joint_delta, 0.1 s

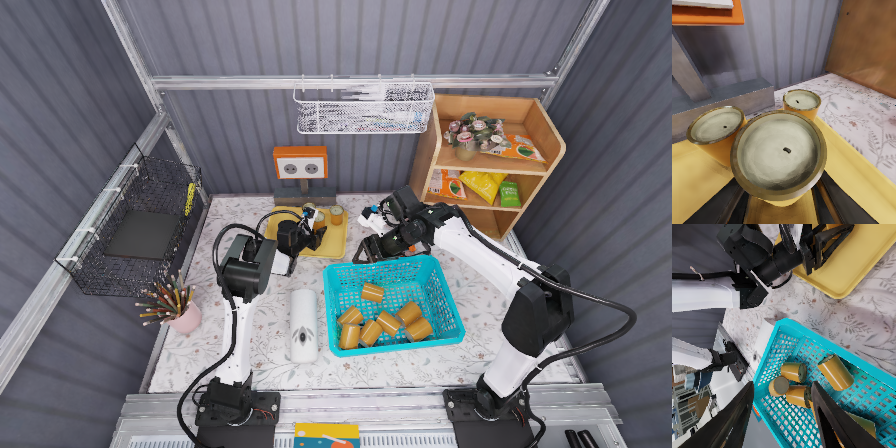R joints 30 101 90 -53 -33 12, 311 -13 197, 3 66 -75, 46 -68 -58, 59. L joints -13 135 68 50 20 5, 554 121 41, 80 -53 -28, -55 -83 0, 49. Camera -123 60 873, 63 0 -77, -2 -100 -1

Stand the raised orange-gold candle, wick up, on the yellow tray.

R484462437517541353499 L499505499530490492457
